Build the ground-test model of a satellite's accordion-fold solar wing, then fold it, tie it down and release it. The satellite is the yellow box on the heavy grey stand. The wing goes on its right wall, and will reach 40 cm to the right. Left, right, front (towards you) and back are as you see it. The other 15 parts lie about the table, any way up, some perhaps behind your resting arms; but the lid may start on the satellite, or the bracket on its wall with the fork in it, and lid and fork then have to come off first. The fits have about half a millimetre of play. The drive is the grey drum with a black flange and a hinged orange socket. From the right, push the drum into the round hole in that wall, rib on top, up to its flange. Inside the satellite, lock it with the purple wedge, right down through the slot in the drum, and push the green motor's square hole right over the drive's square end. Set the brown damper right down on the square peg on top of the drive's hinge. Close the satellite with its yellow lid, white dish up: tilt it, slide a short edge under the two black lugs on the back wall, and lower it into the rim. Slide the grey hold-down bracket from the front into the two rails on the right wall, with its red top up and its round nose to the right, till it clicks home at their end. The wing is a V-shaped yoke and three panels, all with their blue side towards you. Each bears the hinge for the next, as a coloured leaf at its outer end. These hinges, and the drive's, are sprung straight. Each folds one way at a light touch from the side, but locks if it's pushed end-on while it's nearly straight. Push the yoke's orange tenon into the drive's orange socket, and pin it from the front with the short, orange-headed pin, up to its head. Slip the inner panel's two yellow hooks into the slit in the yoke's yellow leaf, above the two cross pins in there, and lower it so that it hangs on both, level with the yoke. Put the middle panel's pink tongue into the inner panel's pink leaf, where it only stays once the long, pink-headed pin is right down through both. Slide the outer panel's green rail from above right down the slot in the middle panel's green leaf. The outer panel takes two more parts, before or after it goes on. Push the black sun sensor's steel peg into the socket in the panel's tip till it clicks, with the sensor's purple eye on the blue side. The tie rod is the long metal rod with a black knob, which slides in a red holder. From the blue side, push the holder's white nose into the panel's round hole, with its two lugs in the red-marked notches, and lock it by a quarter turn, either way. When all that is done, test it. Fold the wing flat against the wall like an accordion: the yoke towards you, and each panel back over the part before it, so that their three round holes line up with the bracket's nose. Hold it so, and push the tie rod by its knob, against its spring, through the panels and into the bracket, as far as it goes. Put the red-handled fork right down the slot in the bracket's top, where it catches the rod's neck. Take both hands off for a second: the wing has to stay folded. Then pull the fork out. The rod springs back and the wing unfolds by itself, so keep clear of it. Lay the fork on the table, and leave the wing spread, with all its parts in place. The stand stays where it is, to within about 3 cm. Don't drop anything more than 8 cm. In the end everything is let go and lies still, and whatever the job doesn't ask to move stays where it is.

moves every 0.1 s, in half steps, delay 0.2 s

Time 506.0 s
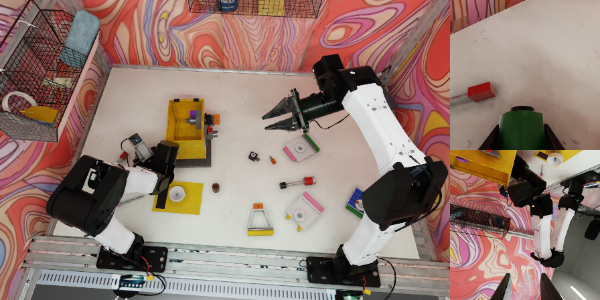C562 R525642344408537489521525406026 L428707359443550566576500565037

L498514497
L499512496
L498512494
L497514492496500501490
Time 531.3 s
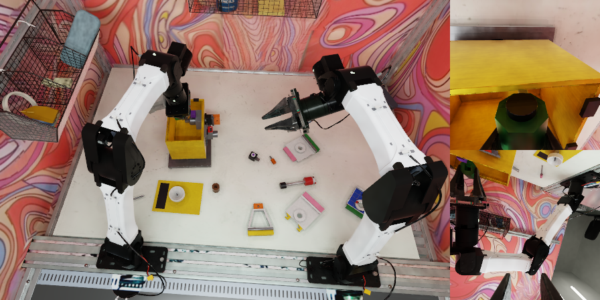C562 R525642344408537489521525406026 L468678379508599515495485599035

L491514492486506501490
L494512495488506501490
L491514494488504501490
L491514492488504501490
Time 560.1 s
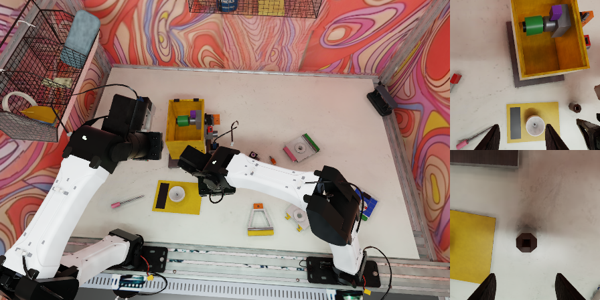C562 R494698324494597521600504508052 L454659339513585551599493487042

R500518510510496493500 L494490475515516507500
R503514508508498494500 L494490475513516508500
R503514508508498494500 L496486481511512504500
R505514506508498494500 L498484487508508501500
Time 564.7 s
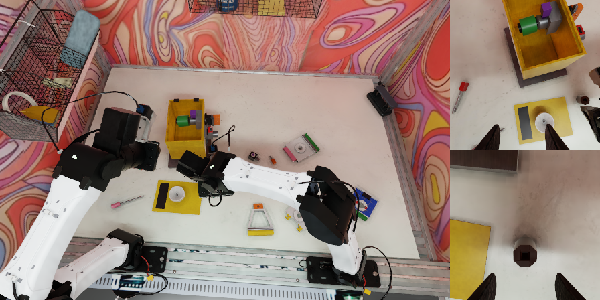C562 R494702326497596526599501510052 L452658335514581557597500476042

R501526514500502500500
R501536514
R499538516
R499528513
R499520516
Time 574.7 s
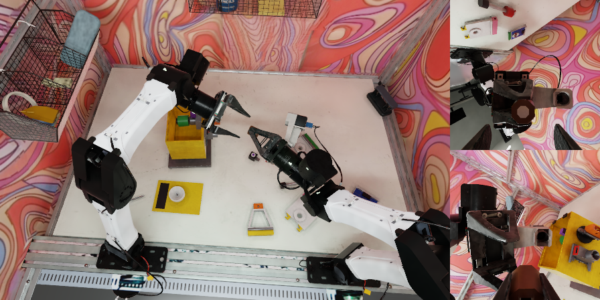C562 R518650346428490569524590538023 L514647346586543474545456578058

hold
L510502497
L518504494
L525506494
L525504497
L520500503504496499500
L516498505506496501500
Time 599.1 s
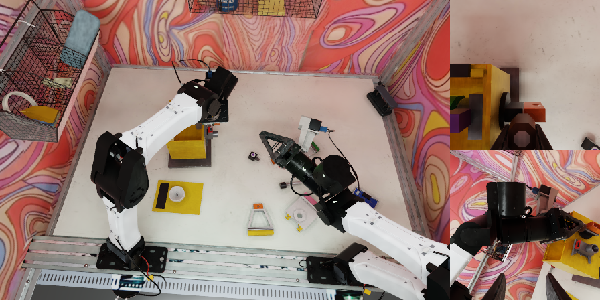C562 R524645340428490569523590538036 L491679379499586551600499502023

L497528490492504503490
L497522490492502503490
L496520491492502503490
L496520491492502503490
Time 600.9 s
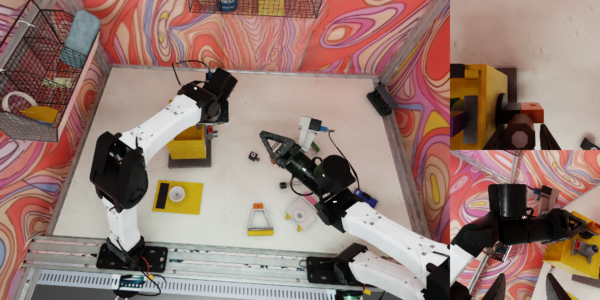C562 R524645340428490569523590538036 L491680379501586551600498501033

L498488491
L503478483
L499462468498498501500
L492450459496494501500
L479444441492482499500
L469444431490472497500
L473460443492476499500
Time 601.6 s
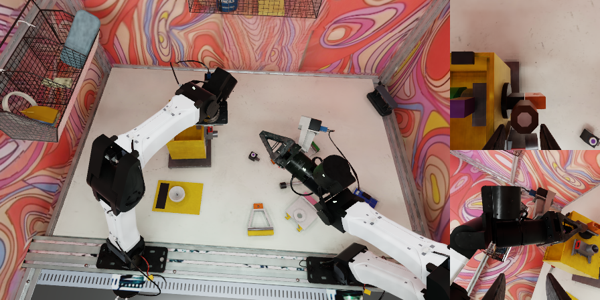C562 R524645340428490569523590538036 L490676375500587549600498502033

L466472441488470501500
L464482442486468501500
L466486448488470501500
L468482449491470502500
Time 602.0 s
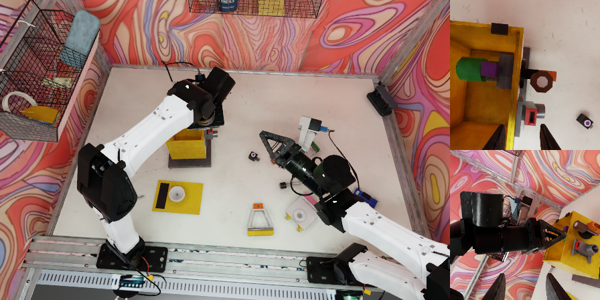C562 R524645340428490569523590538036 L486671367496589545599498514033

L471482454494474502500
L474486457492476503500
L476490463492478503500
L476492468494482505500
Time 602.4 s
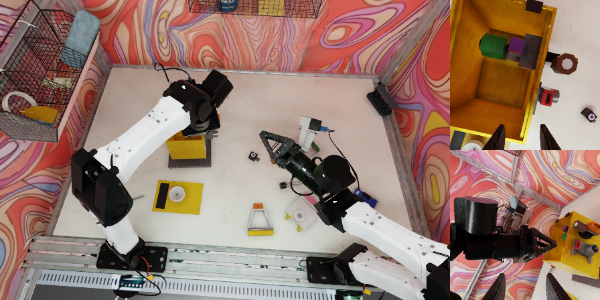C562 R524645340428490569523590538036 L482669360491591540596498527033

L480492473495484504500
L484490475498486504500
L484490475498488504500
L484492475496488505500
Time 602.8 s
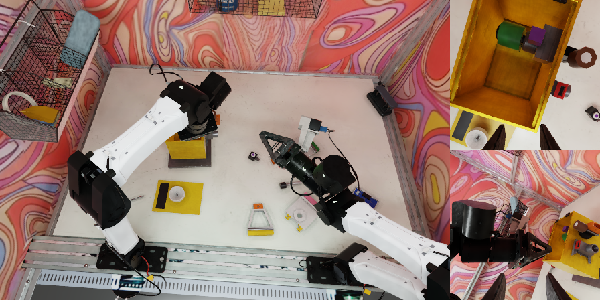C562 R524645340428490569523590538036 L479668357488592536594499534033

L485496479496490505500
L487498482496494505500
L491498487498496504500
L493498488498498504500
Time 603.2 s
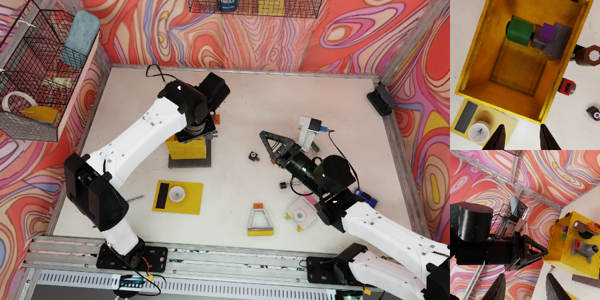C562 R524645340428490569523590538036 L477667354486593535592499539033

L493500490498498504500
L494502489496498505500
L496502491496498505500
L496502491496498505500
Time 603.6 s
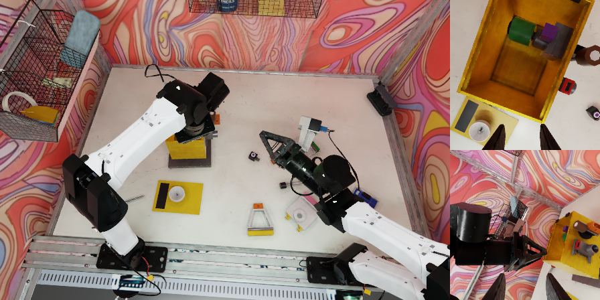C562 R524645340428490569523590538036 L477667354486593535592499539033

L496500491498498504500
L497500492
L497500492
L497500492
L497502492
L497502492
L495500494
L495500494
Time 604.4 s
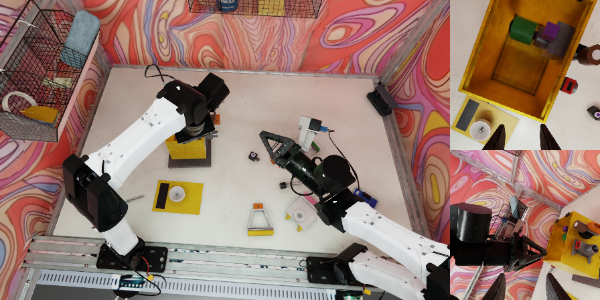C562 R524645340428490569523590538036 L477667354486593535592499539033

L495500494
L496500495
L496500495
L496500495
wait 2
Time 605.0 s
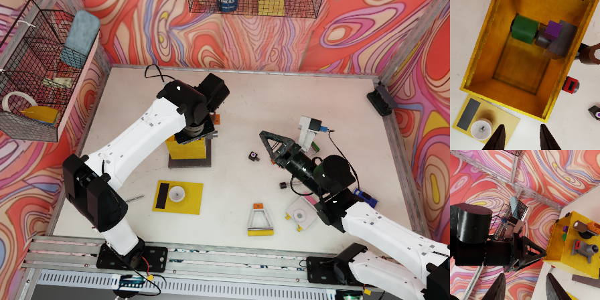C562 R524645340428490569523590538036 L477667353485593534592500540033

hold
hold
hold
hold
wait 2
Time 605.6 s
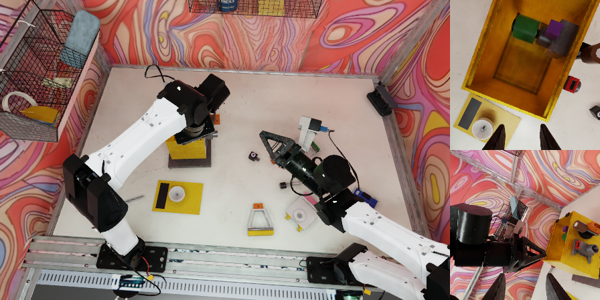C562 R524645340428490569523590538036 L476667353484593534592501540033

hold
hold
L494500519495506506467
L487498539491512512467
L479500565485520516487
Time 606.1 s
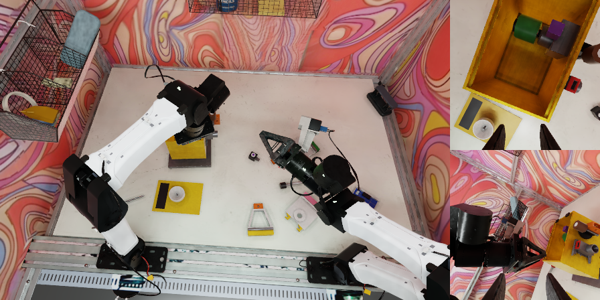C562 R524645340428490569523590538036 L476667353484593534592501540023

L466512582477526522500
L471518559479524518500
L468524551476528518500
L464524552472532516500
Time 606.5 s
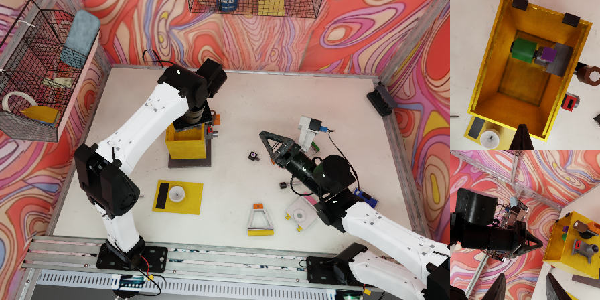C562 R524645340428490569523590538036 L473665363480593532594508534000

L473520547477526512500
L466534548477524509500
L468544534476526508500
L478536531481522504500
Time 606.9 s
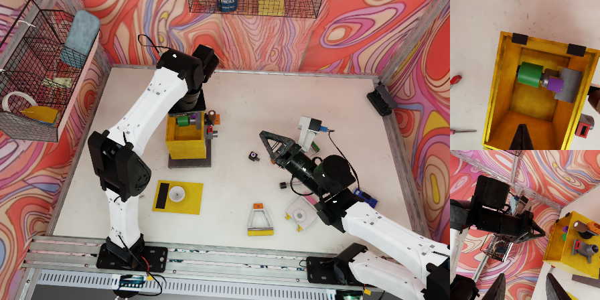C562 R524645340428490569523590538036 L468666371476593526596518523000

L477540532482518503500
L483540527484514502500
L488540524486512501500
L490540520489510498500
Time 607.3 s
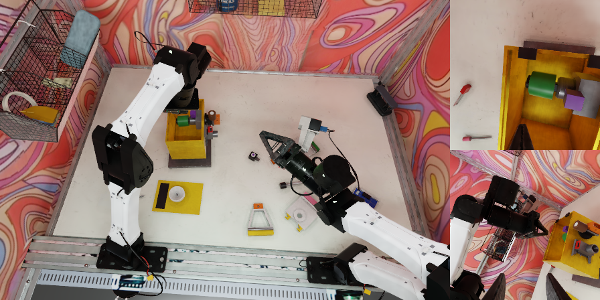C562 R524645340428490569523590538036 L463670375474594521596524513000

L493538518490506497500
L496538515493504498500
L498540514495502496500
L497544512493502498500
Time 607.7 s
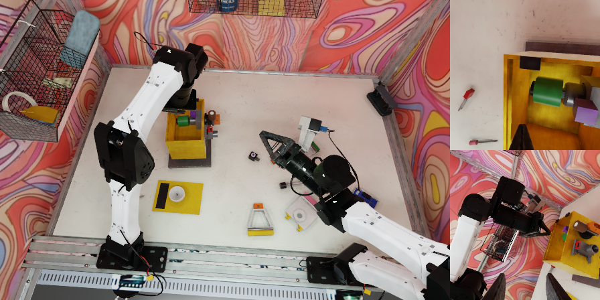C562 R524645340428490569523590538036 L461673376473594519596526509000

L495542514495502496500
L496536515
L498532514
L499522513
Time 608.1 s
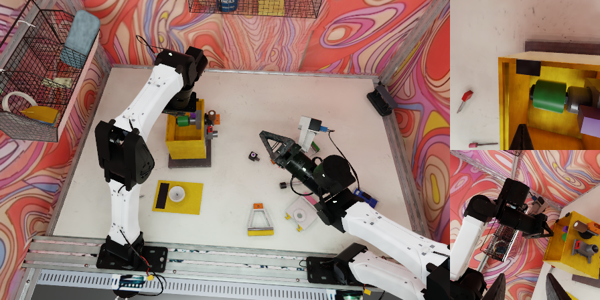C562 R524645340428490569523590538036 L461677377472595517596527507000

L501518512
L500516510
L500518507496500495500
L499518506496500495500
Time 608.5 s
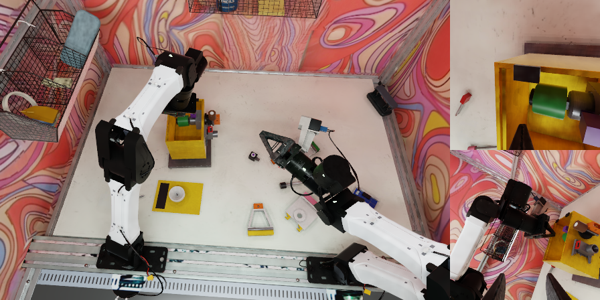C562 R524645340428490569523590538036 L461678377473595518596526507000

L500516507
L500516507
L499516508496500495500
L499516508
L500516507
L500516507
L500516507
L500516507
L500516507496500495500
L499514506
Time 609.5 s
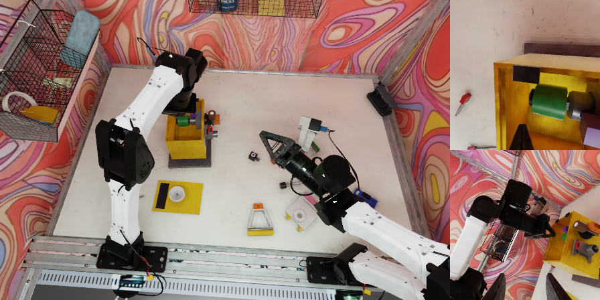C562 R524645340428490569523590538036 L461678377473595518596526507000

L499514506
L502512503
L502512503
L501512502
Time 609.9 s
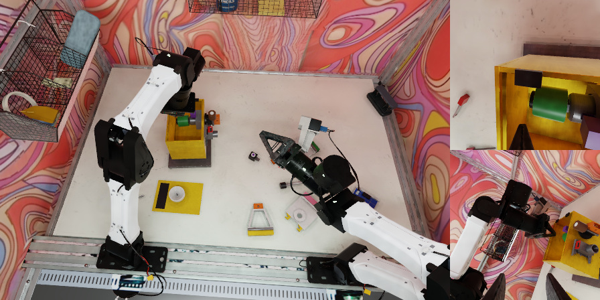C562 R524645340428490569523590538036 L460678378475595517597525507000

L501510502
L501510502
L501510502
L501510502
L501510502
L501510502
L501510502
L501508502
L500504500
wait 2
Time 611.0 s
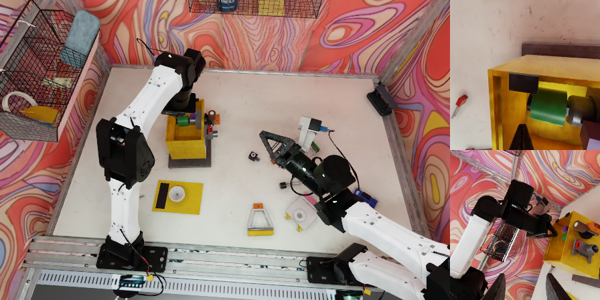C562 R524645340428490569523590538036 L461680378475595516597525507000

hold
L498504501
L498510504
L496516505
L494518505
L495514504
L498512504
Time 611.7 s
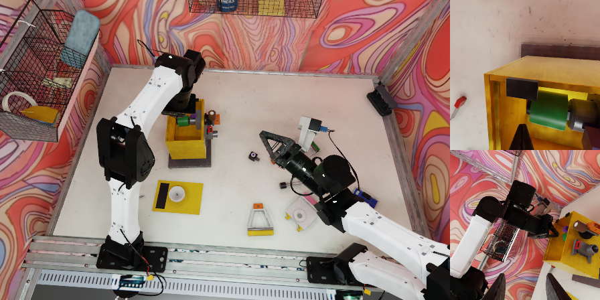C562 R524645340428490569523590538036 L460682379475595516597525507000

L498508504
L498510504
L497510502
L497506502
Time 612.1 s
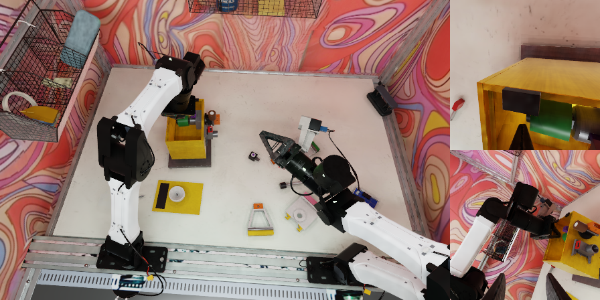C562 R524645340428490569523590538036 L460684379474595516597525507000

L497506502
hold
hold
L500496500
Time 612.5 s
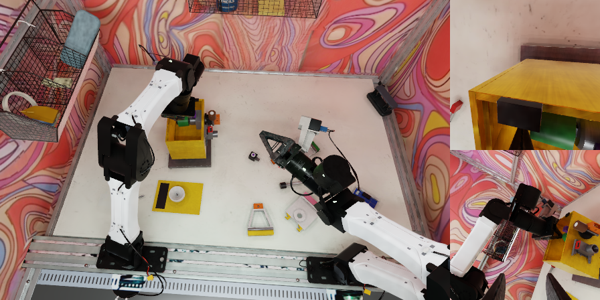C562 R524645340428490569523590538036 L459686379474595516597525507000

hold
L500496500
L500496500
L499496498
L499496498
L499496498
L499494498
L500494500
L500494500
L500494500
L500494500
L500494500
L500494500
L500494500
L500494500
L499494498
L500494500
L500494500
L500494500
L500494500
L500494500
L500494500
L500494500
L500494500
L500494500
L500494500
L500494500
L500494500
L500494500
L500496500
L500494500
L500496500
L500496500
L500496500
L500496500
L500496500
L500496500
L500496500
L500496500
L500496500
L512496499502500496500
L523494498
L529496499504502495500
L531496502502502493500
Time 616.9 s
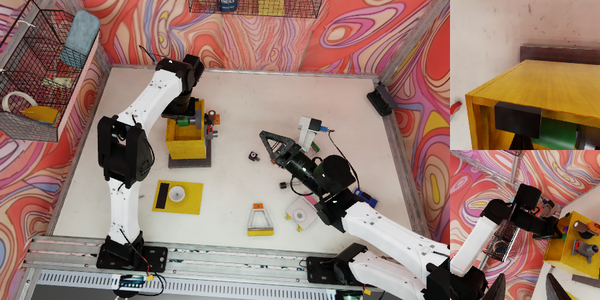C562 R524645340428490569523590538036 L459686379475595516597524507000

L530500500502502493500
L533500501503502490500
L527504500502502493500
L526502501502502493500
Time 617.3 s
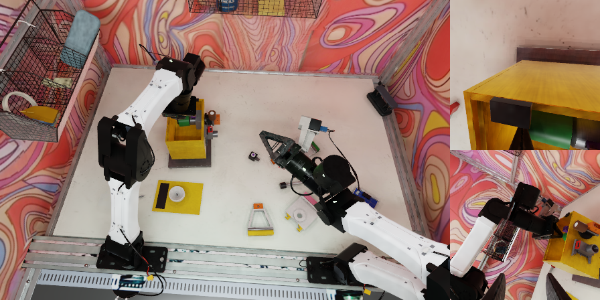C562 R524645340428490569523590538036 L461685380476596517597523506000

L524502502504502495500
L524502502
L517502500502500496500
L513502501502500499500
L507502500501498502500
L502502499
L497502500500498503500
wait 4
L503490498
L502480496500500500500
L507462492
L512452486
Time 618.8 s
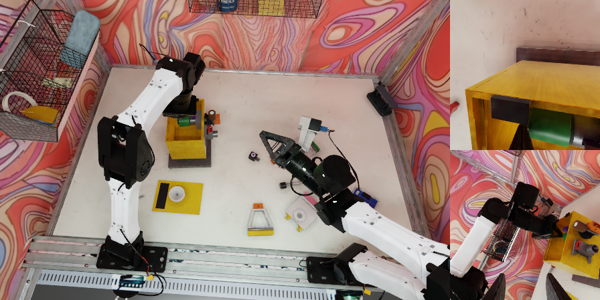C562 R524645340428490569523590538036 L461684380477596517597522507000

L519438481502500499500
L523434473503500498500
L514462475
L505484479
